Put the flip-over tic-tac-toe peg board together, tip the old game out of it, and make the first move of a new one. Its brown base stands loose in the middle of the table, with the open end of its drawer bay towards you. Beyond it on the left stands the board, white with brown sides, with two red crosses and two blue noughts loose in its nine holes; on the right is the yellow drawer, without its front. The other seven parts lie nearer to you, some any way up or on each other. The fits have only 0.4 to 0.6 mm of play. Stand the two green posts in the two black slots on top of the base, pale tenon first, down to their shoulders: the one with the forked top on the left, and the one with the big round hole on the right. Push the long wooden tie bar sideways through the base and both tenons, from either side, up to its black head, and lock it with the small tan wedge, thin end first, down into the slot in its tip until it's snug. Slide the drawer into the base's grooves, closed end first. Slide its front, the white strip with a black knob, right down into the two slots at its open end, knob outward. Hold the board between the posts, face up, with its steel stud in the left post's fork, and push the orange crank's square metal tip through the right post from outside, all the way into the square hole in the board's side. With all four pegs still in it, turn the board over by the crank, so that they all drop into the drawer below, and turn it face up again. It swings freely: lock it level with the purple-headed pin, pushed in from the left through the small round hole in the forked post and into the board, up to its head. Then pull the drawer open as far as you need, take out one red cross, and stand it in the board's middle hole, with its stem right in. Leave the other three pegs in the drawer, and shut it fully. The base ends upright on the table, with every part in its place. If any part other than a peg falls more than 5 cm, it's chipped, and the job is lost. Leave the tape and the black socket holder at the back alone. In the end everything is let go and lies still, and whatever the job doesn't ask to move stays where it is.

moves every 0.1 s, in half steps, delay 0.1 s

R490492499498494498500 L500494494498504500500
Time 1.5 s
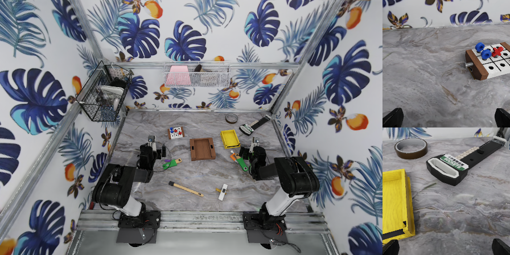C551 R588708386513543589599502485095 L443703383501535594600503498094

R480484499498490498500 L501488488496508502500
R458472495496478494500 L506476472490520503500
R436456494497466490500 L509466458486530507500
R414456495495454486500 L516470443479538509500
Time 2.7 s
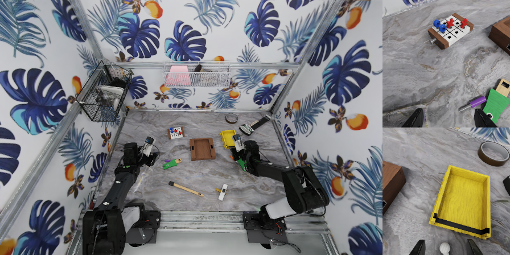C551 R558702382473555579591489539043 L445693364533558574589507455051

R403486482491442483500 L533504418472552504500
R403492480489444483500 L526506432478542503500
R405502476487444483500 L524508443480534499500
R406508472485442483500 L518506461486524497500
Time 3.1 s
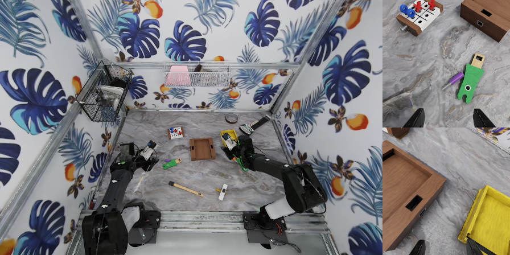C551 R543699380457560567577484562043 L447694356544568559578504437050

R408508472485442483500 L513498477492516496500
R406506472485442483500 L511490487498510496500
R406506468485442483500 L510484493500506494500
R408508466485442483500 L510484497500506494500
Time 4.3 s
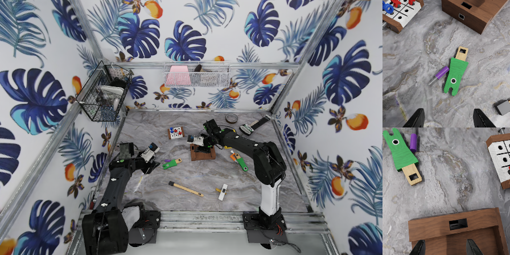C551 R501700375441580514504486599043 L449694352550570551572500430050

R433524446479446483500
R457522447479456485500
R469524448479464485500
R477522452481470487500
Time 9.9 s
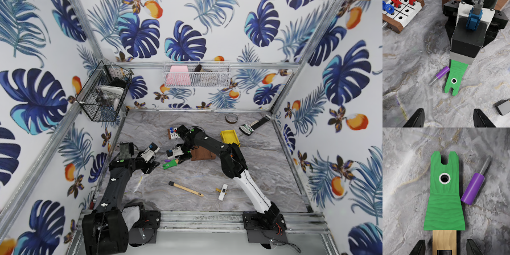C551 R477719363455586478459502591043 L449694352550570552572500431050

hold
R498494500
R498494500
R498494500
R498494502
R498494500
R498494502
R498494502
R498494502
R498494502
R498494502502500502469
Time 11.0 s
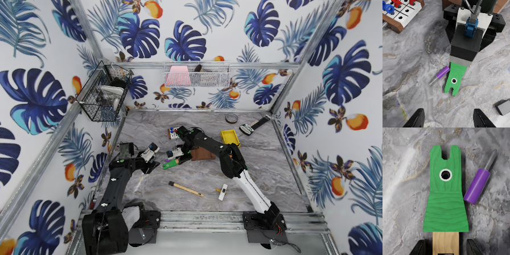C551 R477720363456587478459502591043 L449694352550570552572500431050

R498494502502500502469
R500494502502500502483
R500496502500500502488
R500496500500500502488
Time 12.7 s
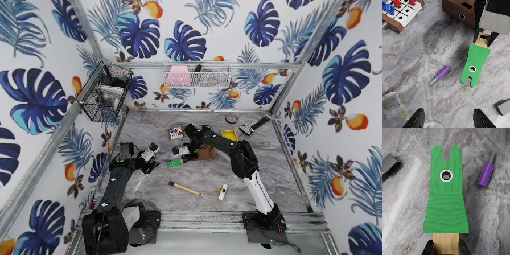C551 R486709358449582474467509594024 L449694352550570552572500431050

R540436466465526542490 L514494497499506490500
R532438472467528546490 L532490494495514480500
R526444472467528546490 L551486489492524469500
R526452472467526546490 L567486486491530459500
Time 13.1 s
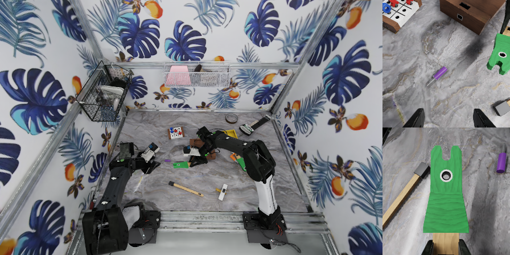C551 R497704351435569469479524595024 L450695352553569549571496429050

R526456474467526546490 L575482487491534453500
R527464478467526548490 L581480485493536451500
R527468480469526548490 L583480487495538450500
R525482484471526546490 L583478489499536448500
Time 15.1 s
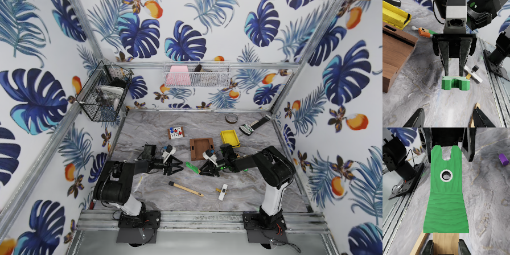C551 R511704342406526476492551586024 L486700348597522506516452414050

L509492491499506492500
L507494488498508494500
L507494486496508494500
L507496486496508494500
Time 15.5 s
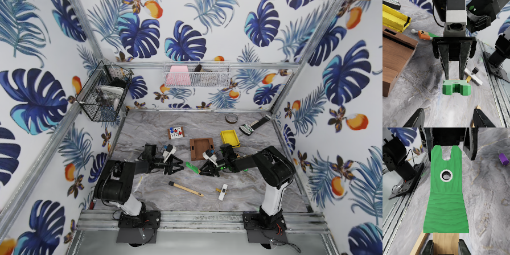C551 R511704342406526476492551585024 L486700348598520506515452413050

L507496488496506496500
L504496492
L502498494
hold
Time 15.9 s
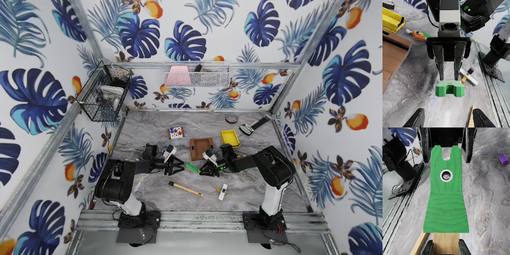C551 R511704342406526476492551585024 L487699347598518503512451414050

hold
hold
L506502500
L514502501
L528504502502500502500
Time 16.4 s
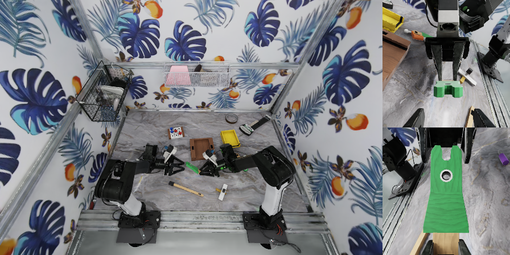C551 R511704342406526476492551585024 L488699346598518502511450414050

L534506506
L533508514504496504500
L519506519504494504500
L515506523506492504500
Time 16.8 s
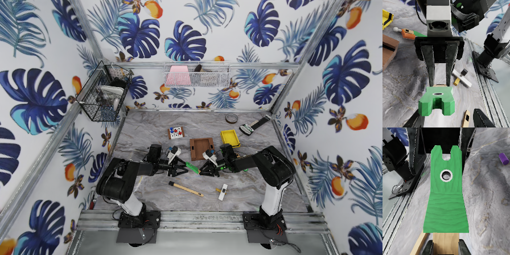C551 R511704342406526476492551585024 L493700344598517497507448415050

L515504521508492504500
L519506519508492504500
L519506517508492504500
R496500498 L517504515508494503500
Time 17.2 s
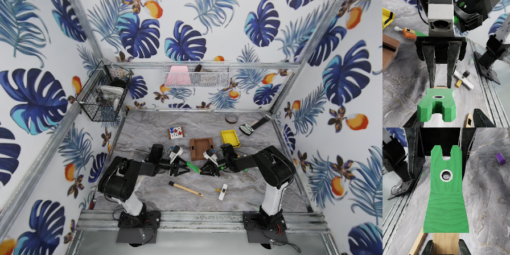C551 R512705343406526477493552585024 L495700345598518498508447415050

R496500498 L517502517510494503500
R496500498 L517500517510494503500
R496500498 L513498515512494501500
L507500516510494501500
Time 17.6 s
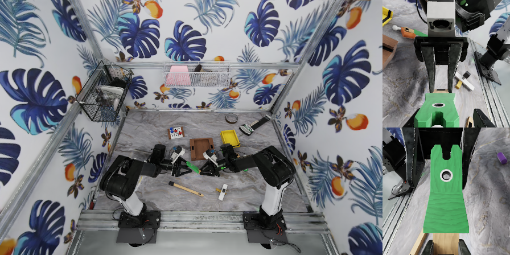C551 R511705342406526476492552585024 L498701345598519497508447415050

L501502518508492503500
L499504516506492502500
L499504516506492502500
L499504516506492502500
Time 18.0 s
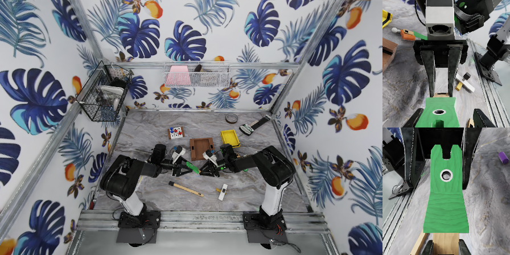C551 R511705342406526476492552585024 L498700345598518498508449415050

L499504512504494502500
L499504508502496502500
L500502506
hold
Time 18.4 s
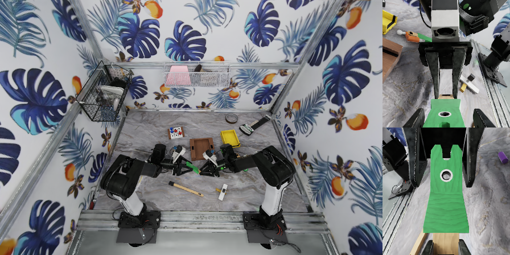C551 R511705342406526476493552585024 L498701347598519501510450414050

hold
hold
hold
L500498500502500500467
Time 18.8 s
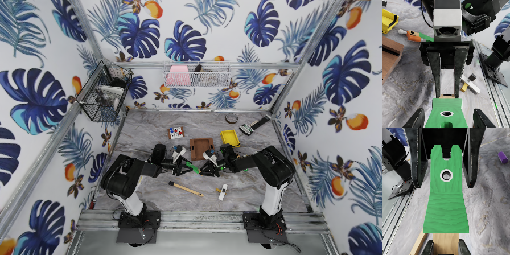C551 R511705342406526476493552585024 L498701347598520501511450414050

L500498500502500500467
L500498500502500500483
L500498498500500500488
L500498498500500500488
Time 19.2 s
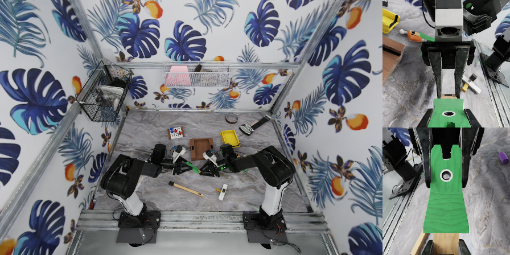C551 R511705342406526476492552585024 L498701347598520502511450414030

L500498498500500500488
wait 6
R500498502502500500514
R500498502502500500512
R500500500500500500509
R500500496
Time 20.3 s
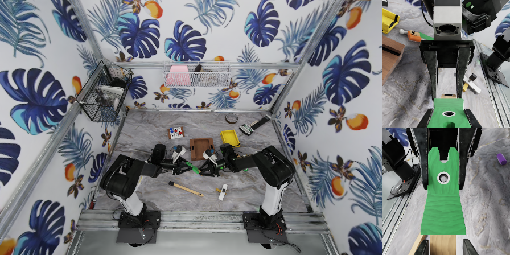C551 R511704343406526477493551586035 L498701347598520502511450414030

R502500494
R502502494
R502500494
R502500494
R510500497
R518496497
R540490503
R559482510
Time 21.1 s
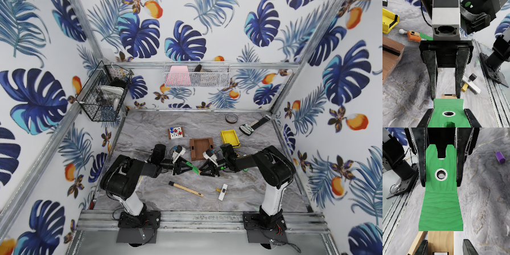C551 R512705343407527477494552585035 L498701347598520502512450414030

R577472513502506498500 L500488506502502502490
R585466511506512496500 L499476512504502504490
R558470496504506496500 L499474514506502504490
R557484488503514490512 L500458532511504513490
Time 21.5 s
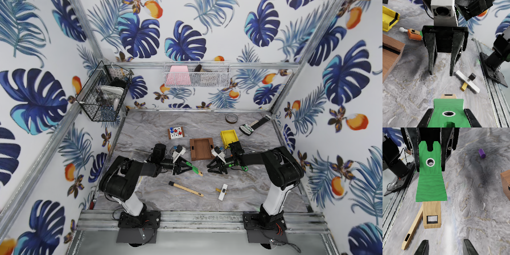C551 R524703348406529484501550587035 L498700347598521501512450414030

R563498486499522484512 L499452542513506523490
R577500493502534476508 L502448556518508535490
R582498505506542472500 L501460554519510543490
R578502507506542470500 L495486548513510551490
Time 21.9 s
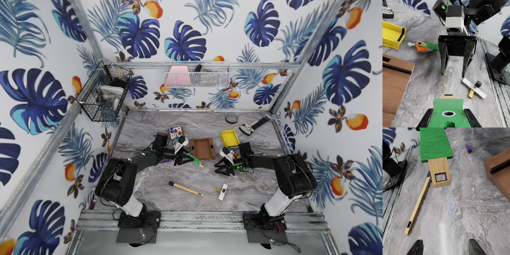C551 R534701347407536496515547587047 L500688356596529502514461409030

R576508505502544470500 L493510544509512555490
R578514509500546470500 L491530544506512559490
R578516507498548470500 L489534545506512559490
R578514507498548470500 L487532547510512557490
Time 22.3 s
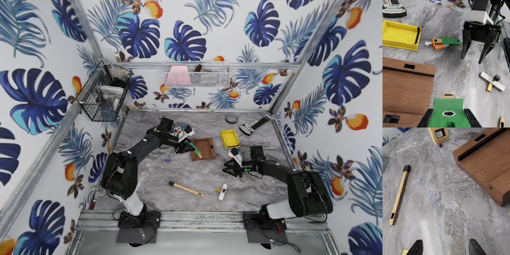C551 R545701348414548518539538584047 L501682367586550503517476405030

R578514507498548472500 L487530551513512555490
R580516507498548472500 L487534553513512555490
R582518505498550472500 L488540555513512555490
R580520505498550472500 L489550553511512553490
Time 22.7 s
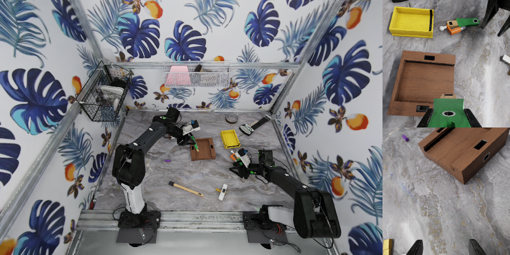C551 R556702349428558538562529573047 L501682377572569505516490402030

R580518507500550472500 L485562549511510551490
R578518509500548474500 L484562533505508540490
R574518509500546476500 L483556521502506530490
R562516506499540480500 L487542513501504520490
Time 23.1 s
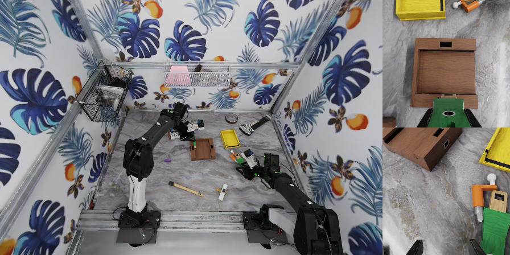C551 R566703351447565554579517558047 L501687384557582507513500401030

R552516505499534484500 L491528511499504512490
R546514507501530486500 L495520510499502508490
R540510509501526488500 L499518508
R535506510505522490500 L500518506
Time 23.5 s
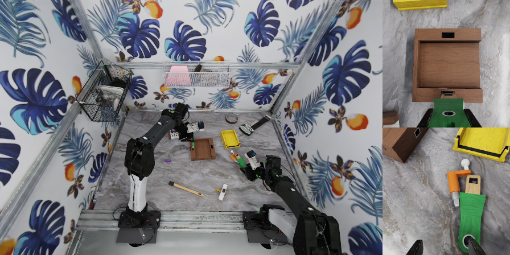C551 R572706351460570559588510547047 L499689385552585508512502401030

R533500512507520490500 L502518504
R527498510506518492500 L502516504
R523498511506518492500 L502514504
R523500513506518492500 L500510502
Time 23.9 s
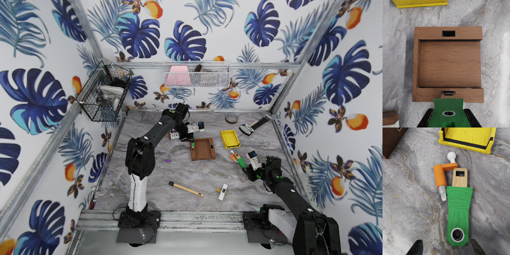C551 R575707352468572562591506540047 L499690386551586507512501401030

R519502513506514494500 L500504500
R513498511506510496500
R507498508506508498500
R506498506504506500500
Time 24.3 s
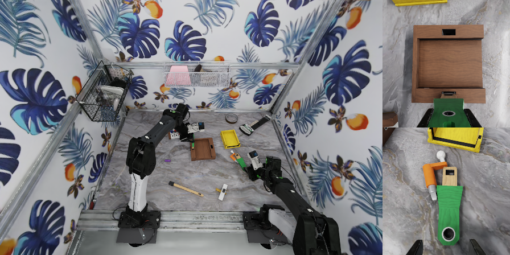C551 R577708353473572564593503536047 L499691386551586507512501401030

R504498506504506500500
R504496506504506500500
R504496504
R502498502
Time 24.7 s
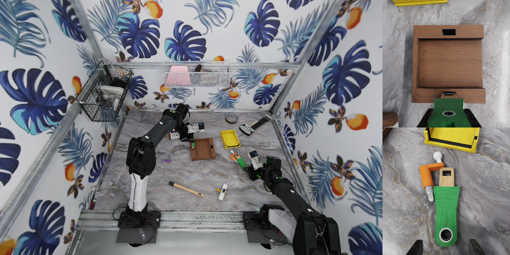C551 R578708353474571565594502534047 L499691386551586507512501401030

R500496502
hold
hold
hold
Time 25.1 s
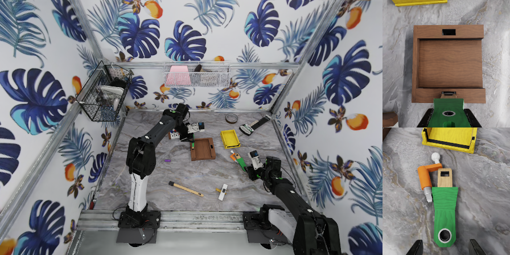C551 R578708353475571566594502533047 L499691386551586507512501401030

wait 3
L498500502
L496500504
L494504502500498498490
L494508502
L494514500
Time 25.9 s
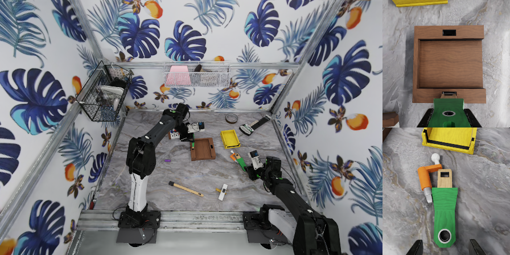C551 R578708353475571566594502533047 L500691386551586507512501401030

L494520498
L496522498
L496522498
L498516500
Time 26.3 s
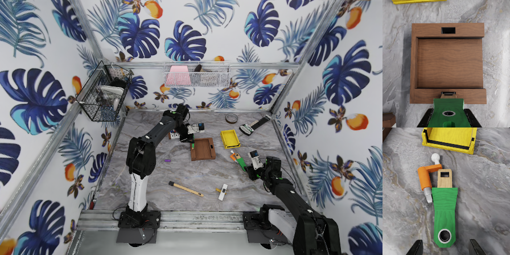C551 R578708353475571566594502533047 L499693386551586506512501401030

L496514500
L496510500
L494508500
L494508500
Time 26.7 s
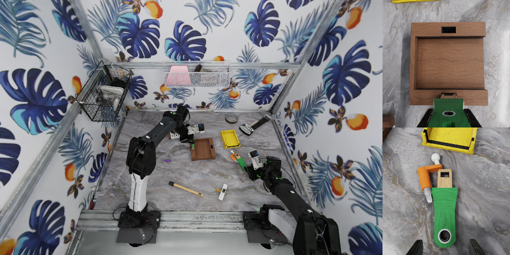C551 R578708353475571566594502533047 L500694386551586507511501401030

L494508500
L496508500
L498504498
L496498500
L496494500
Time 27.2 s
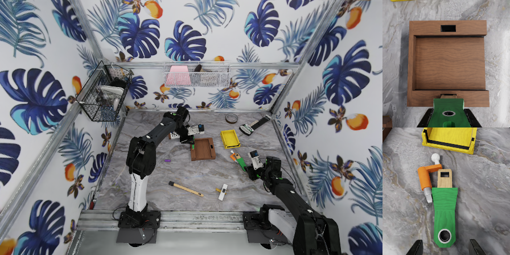C551 R578708353475571566594502533047 L500696386551586506511501401030

L498492500
L498492500
L498492498
L498494500
L498494500
L498500500
L500508500
L498518502
L498524504
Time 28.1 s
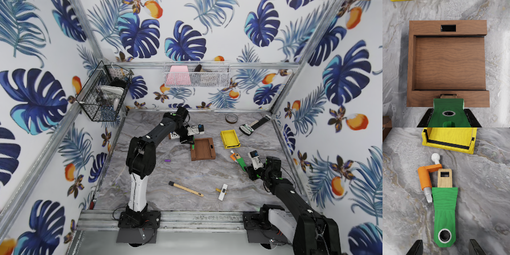C551 R578708353475571566594502533047 L499696386551586506512501401030

L498522504
L498522502
L498524502
L498526502502500500490
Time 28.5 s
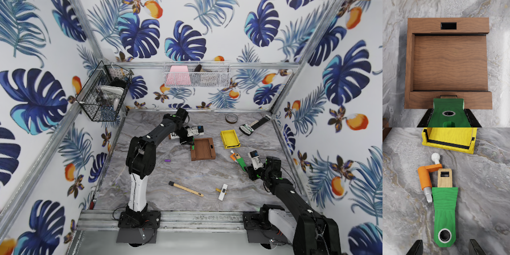C551 R578708353475571566594502533047 L499698386552585507512500401030

L498520504
L498518504
L498514504
L498512502
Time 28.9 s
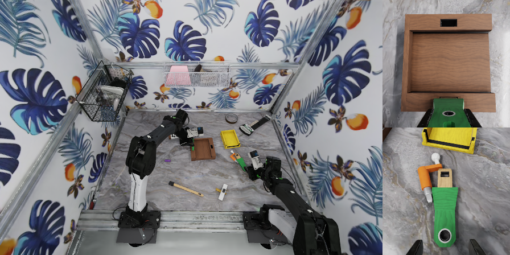C551 R578708353475571566594502533047 L499701386552585507512501401030

L498510502
L498508502
L498508502
L500508502
L498508502
L498508502
L498508502
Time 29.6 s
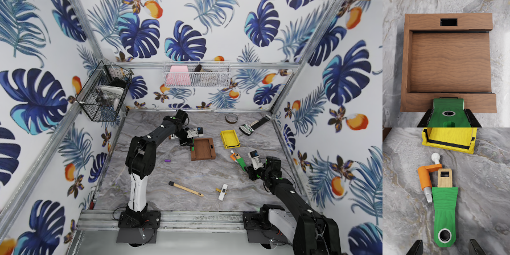C551 R578708353475571566594502533047 L499701386553585507512501401030

L498508502
L498508502
L500508502
L500508502
L500506502
R498508506 L500502502500500500507
R495516510 L500496500
R490536523 L500496500500500500515
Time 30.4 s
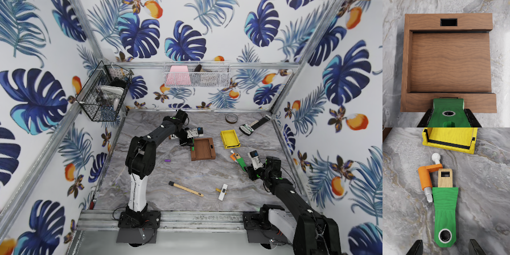C551 R578708353475571566594502534047 L499701386553585507512501401031

R488552533 L500496500500500500515
R490556535 L500496500500500500510
R496548536506506500500 L502494498
R502520536512506499500 L500490496
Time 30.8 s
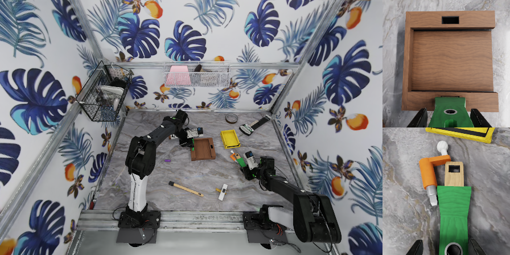C551 R575717356473573562593504536047 L499702386552585508512502401045

R502514526510506501500 L500484496
R505506516508506499500 L496474496
R506506506504506498500 L490462495
R506508500 L488452497
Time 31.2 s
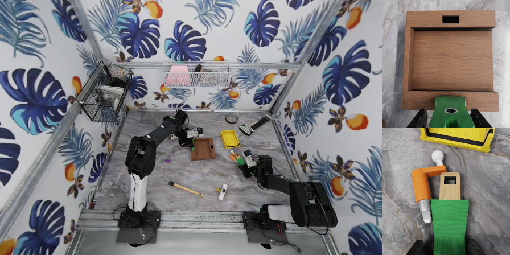C551 R574718361473571565593503536047 L498702386551585508513501401045

R506510496 L490442499
R506512496 L490440495502504494500
R506512494 L491442491502504494500
R506512494 L481450485502506494500
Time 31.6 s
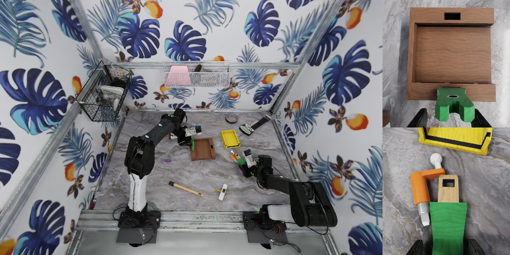C551 R575718361474570566594502535047 L495699386551586507513500401045

R504508494 L475458478501508492500
R502504498 L458472465499512492500
L445490448497516490500
L461496451495516492500
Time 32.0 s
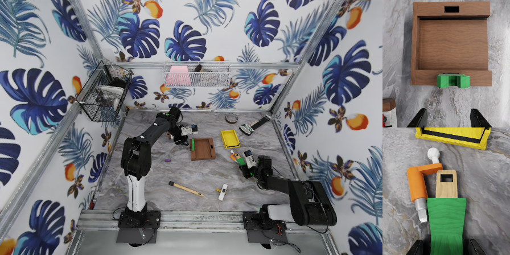C551 R575719360475571566594502533047 L489696385551586507512501401045

L463500448495518488500
L465498446497520484500
L460504433495520484500
L456500433499518482500
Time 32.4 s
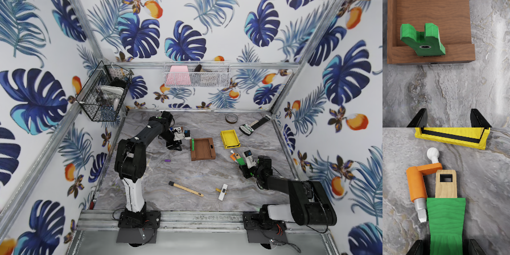C551 R575719360475571566594502533047 L480700378552585501507497400045

L462500429499518480500
L465504426499520478500
L483494451501516480500
L485496447503516478493
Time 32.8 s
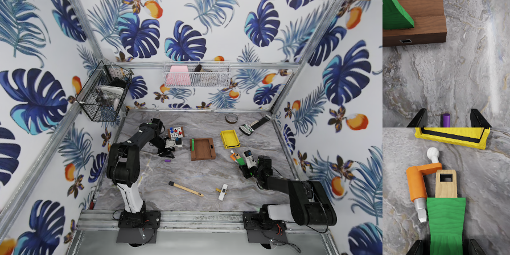C551 R575719360475571566594502533047 L471704368556583496501494400045

L486498437502514476493
L477504420500514474495
L479504419504512474500
L487506417506514472500
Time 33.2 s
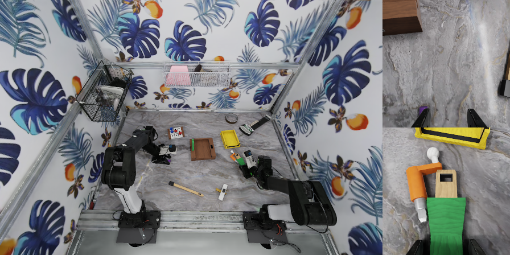C551 R575719360475571566594502533047 L465708358561579492497493400038

L493504417508514470500
L501496448508510474500
L507496456508508476500
L513494459508506476500
